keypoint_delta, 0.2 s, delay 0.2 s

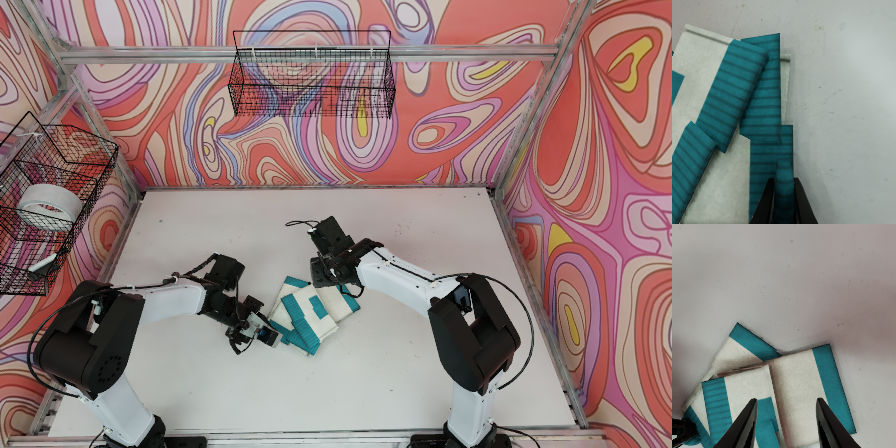R -25 781 490, -25 86 45, 95 15 26, 41. L -157 863 375, 63 77 -5, -47 34 -81, 12. Camera 887, 0 77 63, 100 0 0

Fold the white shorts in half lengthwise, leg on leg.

R470516490489494493478502489 L495495497533474549519473526
